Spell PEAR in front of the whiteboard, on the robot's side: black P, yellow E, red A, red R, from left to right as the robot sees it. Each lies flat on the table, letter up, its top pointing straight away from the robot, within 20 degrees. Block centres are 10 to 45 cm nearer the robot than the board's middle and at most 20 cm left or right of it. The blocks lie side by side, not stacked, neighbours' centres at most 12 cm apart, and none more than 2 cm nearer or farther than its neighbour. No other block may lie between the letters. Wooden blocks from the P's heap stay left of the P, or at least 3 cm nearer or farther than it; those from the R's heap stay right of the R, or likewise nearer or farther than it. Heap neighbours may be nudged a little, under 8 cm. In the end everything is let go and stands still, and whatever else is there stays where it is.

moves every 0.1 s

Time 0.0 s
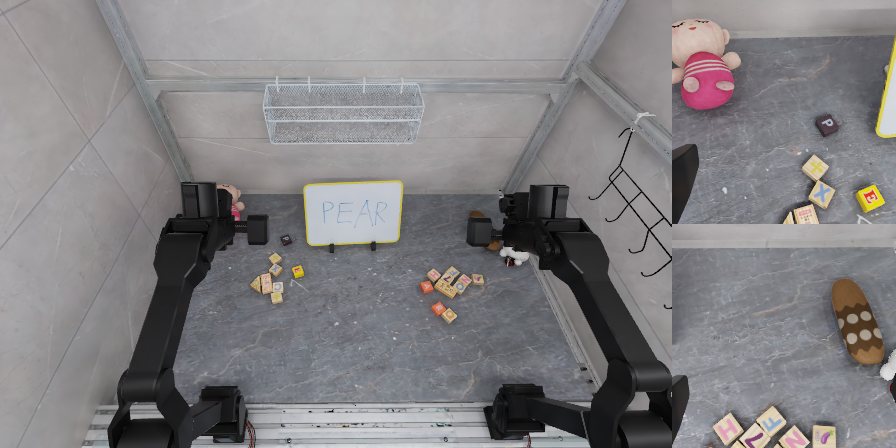C550 R592647379499567574600501500086 L440642377500563578600500500087

L501503503498501500500
L505512511494504502500
L509524522489509503500
L513536530484513504500
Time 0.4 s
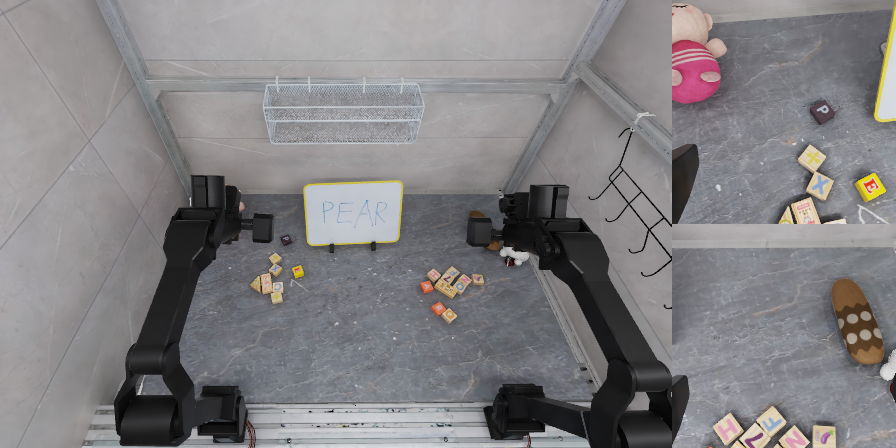C550 R592647379499567574600501500086 L443649383504571570600503491087

L516545534481515504500
L518552533480517503500
L518553529482517502500
L516550523484515501500
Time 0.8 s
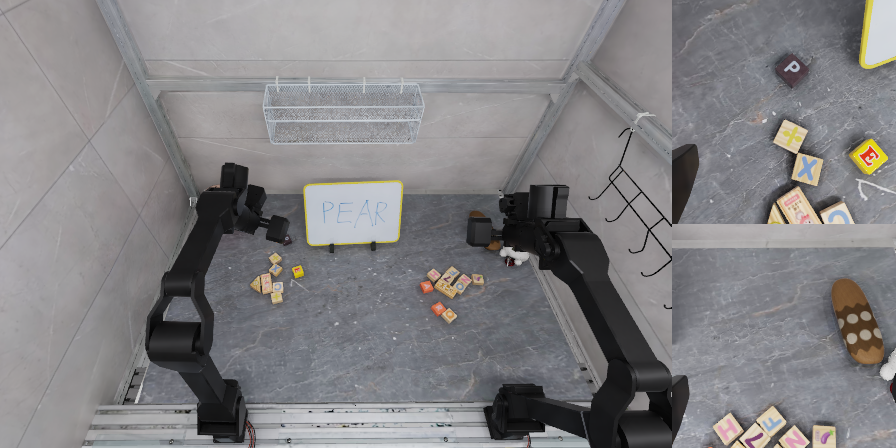C550 R592647379499567574600501500086 L450670395515587547595501468087

L513542516487512501500
L508526509492508501500
L504511503497503500500
hold
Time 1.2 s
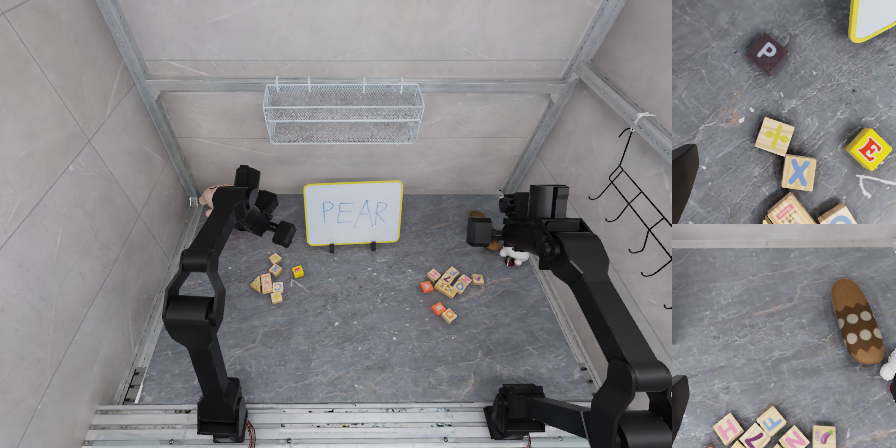C550 R592647379499567574600501500086 L453679397518591537591498459087

hold
hold
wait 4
R496504500497500501500
R486516501490499502500
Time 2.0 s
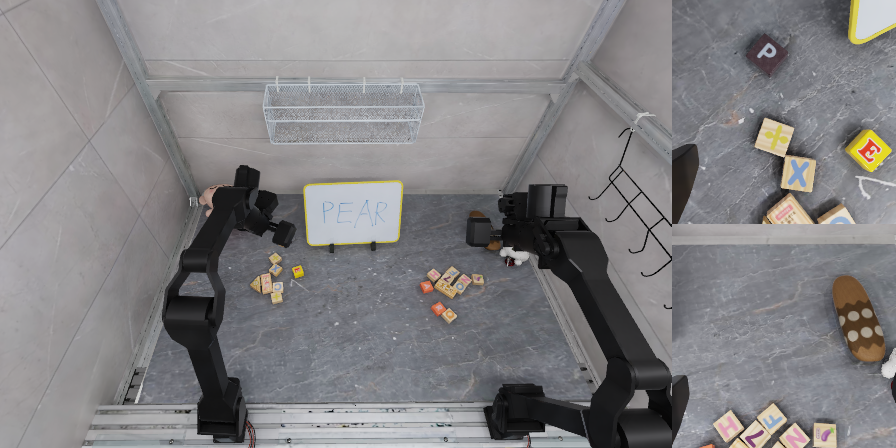C550 R591648379499569572600501500086 L453679397518591537591498460087

R474530500480497503500
R464542495472497503500
R460545489468498500500
R460543483468498497500
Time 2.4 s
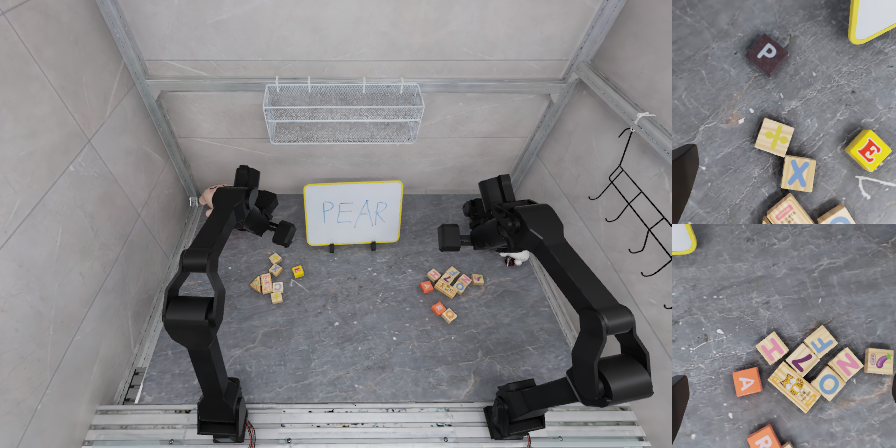C550 R579662377495589546600505502086 L453679397518591537591498460087

R465537480471498495500
R473528481477499495500
R484516487486500496500
R494505495494500498500
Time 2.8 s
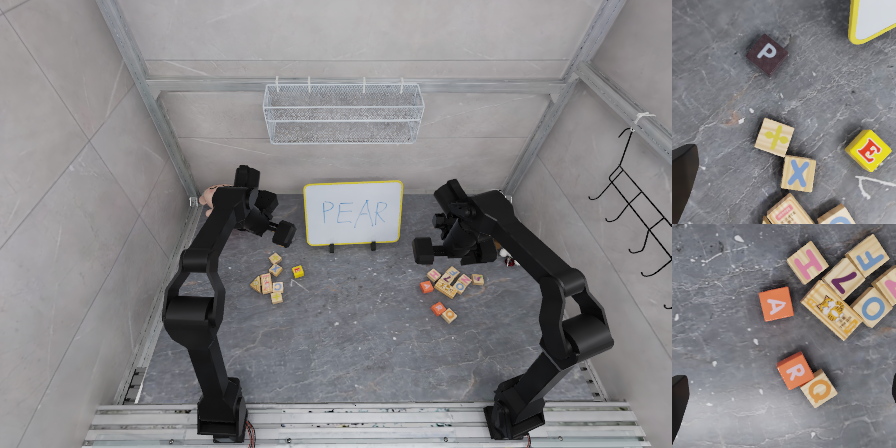C550 R567673370500599514600499503086 L453679397518591537591498460087

hold
hold
hold
hold
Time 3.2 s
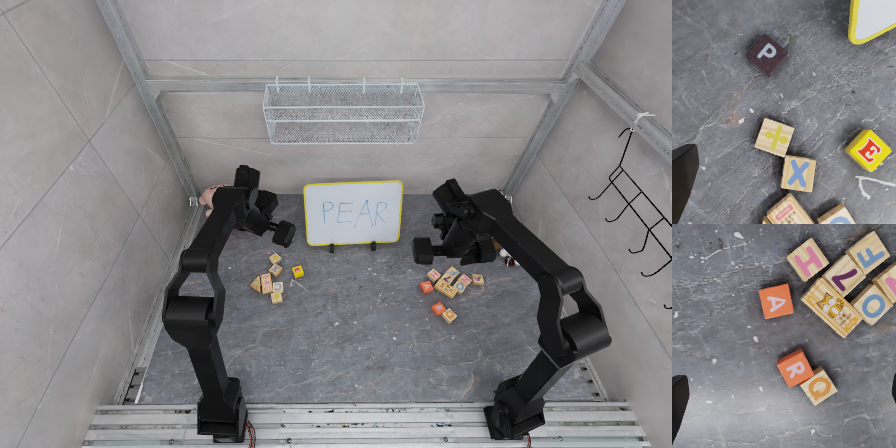C550 R567673370501599513600499503086 L453679397518591537591498460087

R499505501500507500467 L501500504500503500466
R499511502499513500467 L501499508500507500466
R499515503498516500482 L501501510500508500480
R499514503497516500500 L501503510500508500500
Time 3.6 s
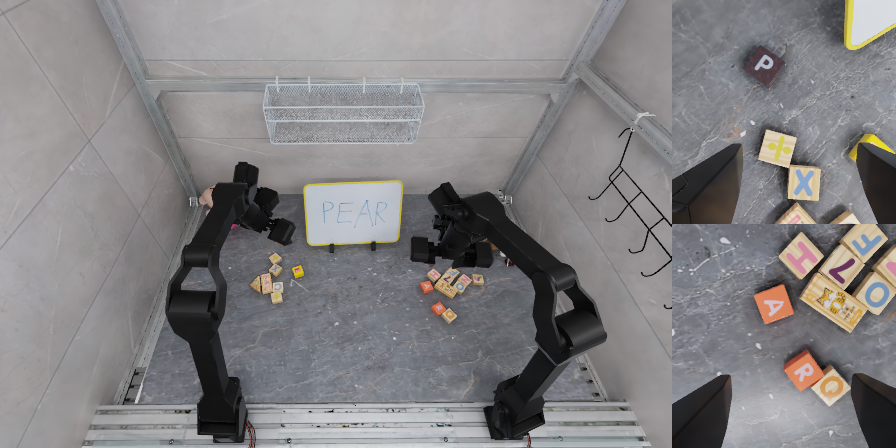C550 R567677371503599511599498487053 L454679400522591536588498452051

R500513503498516500500 L501507510500508500500
R500513503498516500500 L501509509500508501500
R500512502498514500500 L501511508500507501500
R499511502498514501500 L501511508500507500500
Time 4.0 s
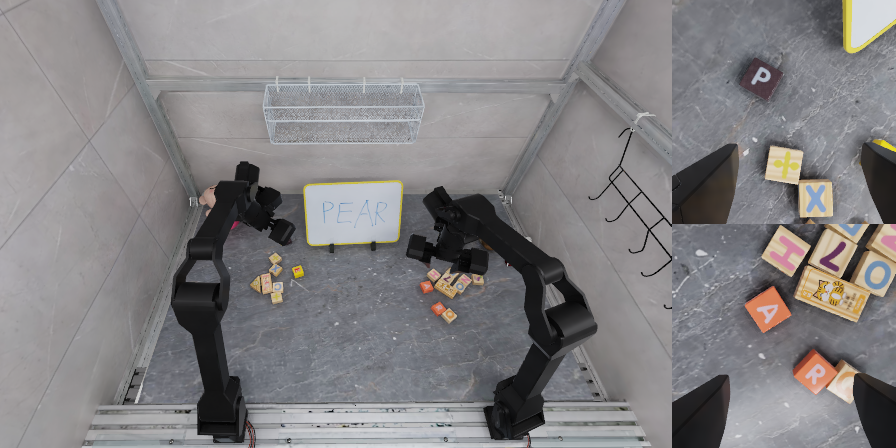C550 R567682372506600507594497467052 L454683404525591533583498444052

R499512502498514501500 L501512508500507500500
R499512502498513501500 L501512509500507500500
R500512502499513501500 L501511509500507500500
R499512502499513501500 L501511508500507500500
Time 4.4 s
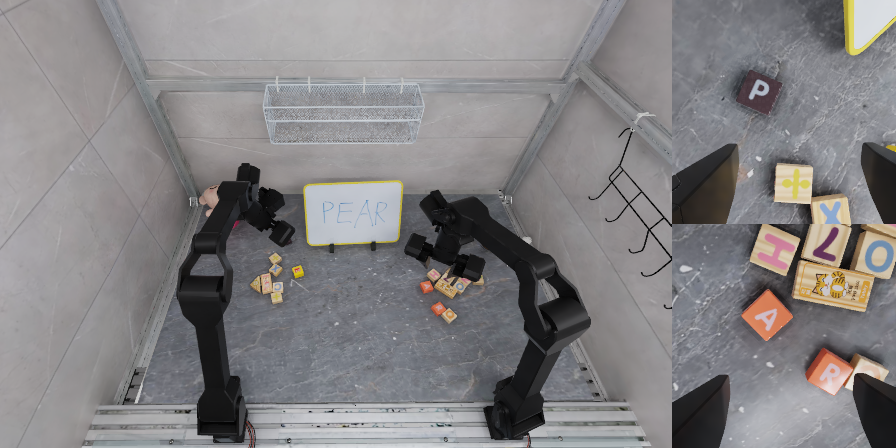C550 R567687373507600505586497450052 L455687407529591530577497436052

R499512503498514501500 L501512507500507500500
R499511502498514501500 L500511508501506500500
R499511503499513501500 L501512508500506500500
R499511502499513501500 L501512509500507500500
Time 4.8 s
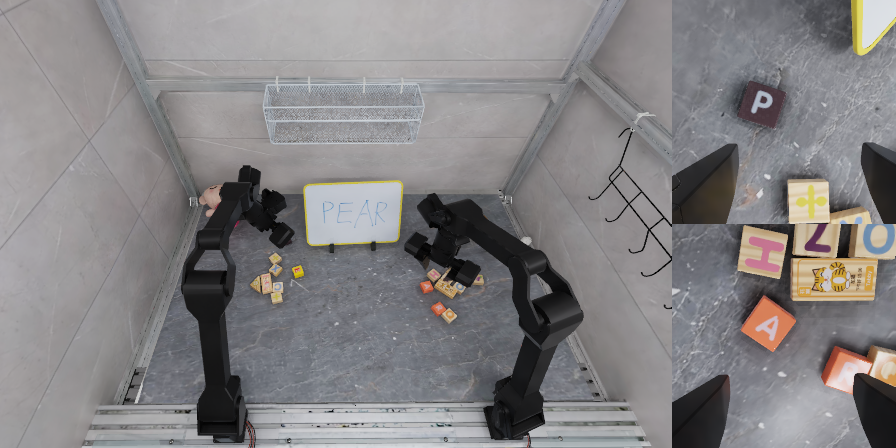C550 R567691373507600502576496435052 L456692410532591528571497429052

R499512502498513501500 L501511509500507500500
R499512502498514501500 L500511508500507500500
R499512502499514502500 L500512508500507500500
R499511502499513502500 L501512507500507500500
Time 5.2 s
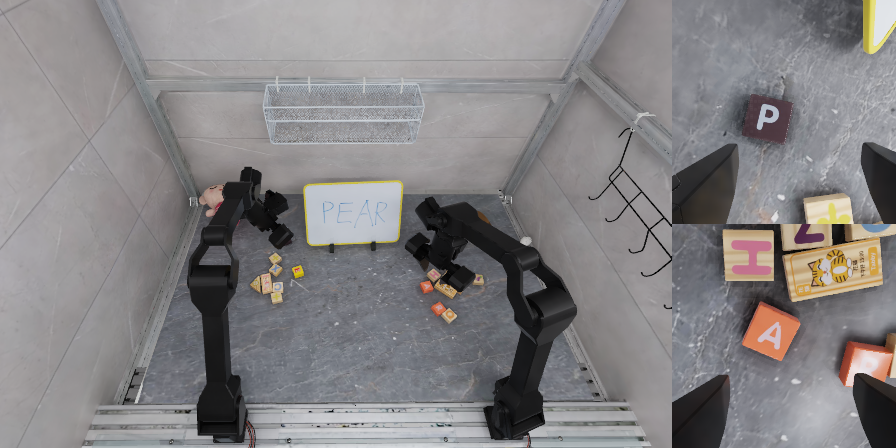C550 R566695374506600499564496423052 L456696413535590525564497423052

R499507501499508501500 L501507505500504500500
R500506501499507500500 L500507504500503500500
R499507502500508501500 L500507505500504500500
R499508502500509501500 L501508505500504500500
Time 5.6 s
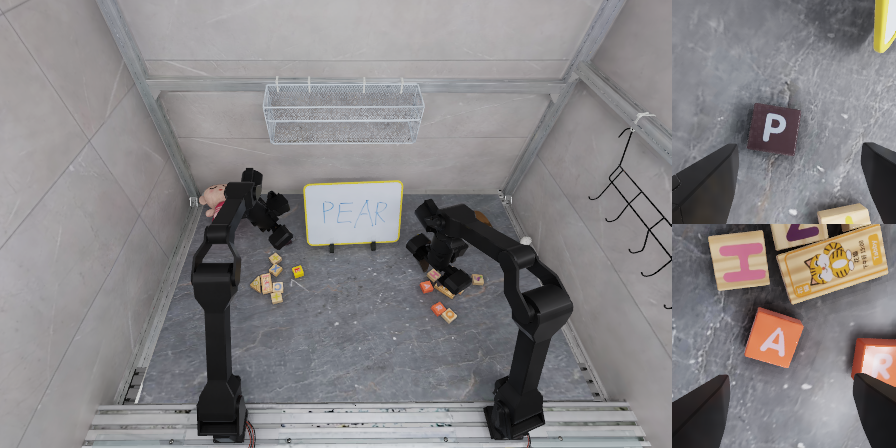C550 R566698375505600498554496416052 L457699414536590523559497420052

R499507501499508501500 L501506505500504500500
R500506501499507501500 L501506504500504500500
R500506501499507501500 L500507504500504500500
R499506501500506501500 L500506503500503500500
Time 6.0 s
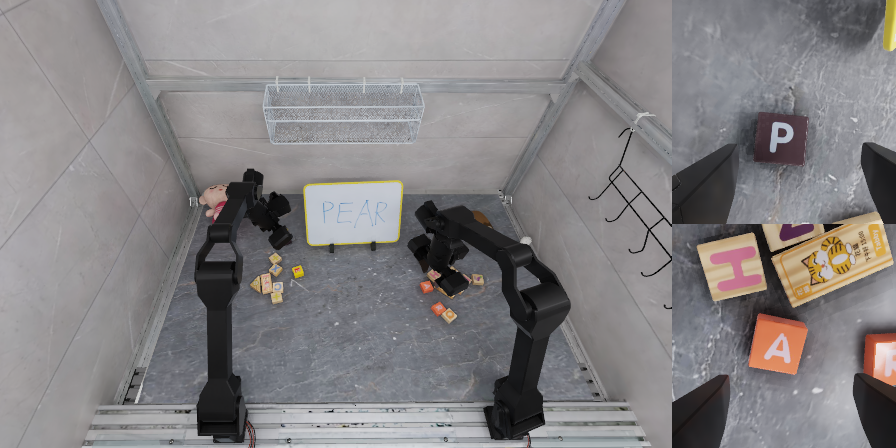C550 R566701375504600497544496410052 L457702416538590521554497416052

R499505501500506501500 L500505503500503500500
R500504501500505501500 L500505503
R500504501500505501500 L500505503500503500500
R500505501499505500500 L500504503
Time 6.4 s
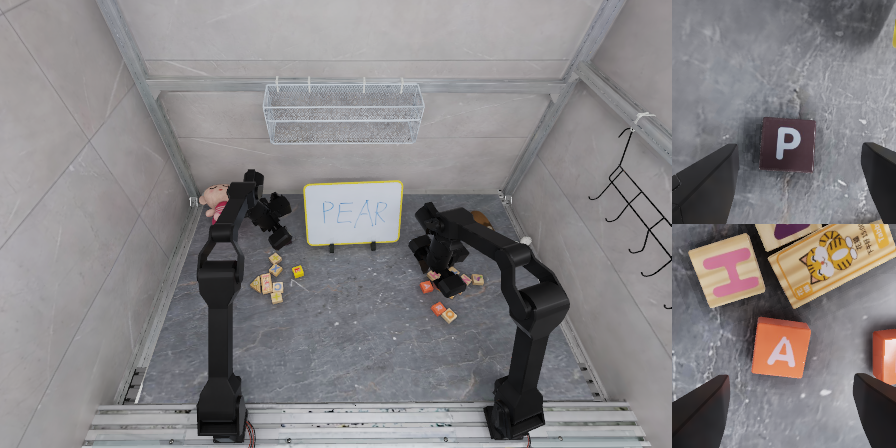C550 R566703375503600497539496408052 L457704417539590520552497415052

R499505500499504500500 L500504503500502500500
R499503501500504501500 L500504503
R500503501500504501500 L500504502500503500500
R499504500500504500500 L500504502
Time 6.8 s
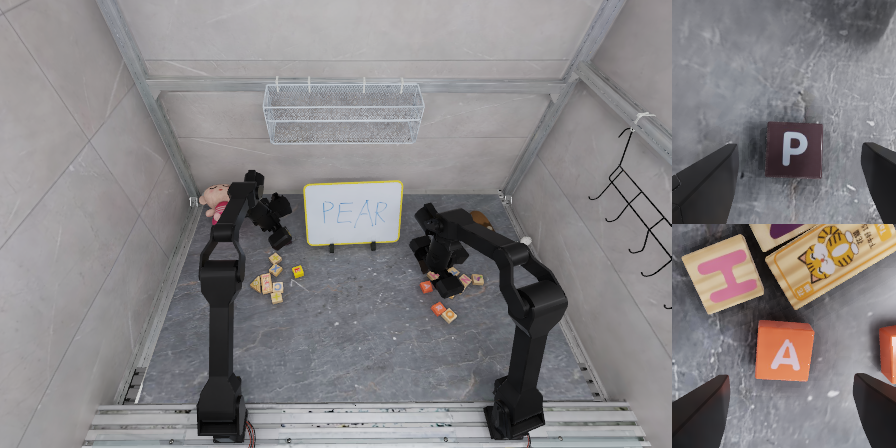C550 R566704376502600497533496406052 L457705418539590519550497413052

R499504500500505500500 L500504502500503500500
R500504501499505501500 L500505502
R500504501499504501500 L500504503500502500500
R500504501500504501500 L500505503
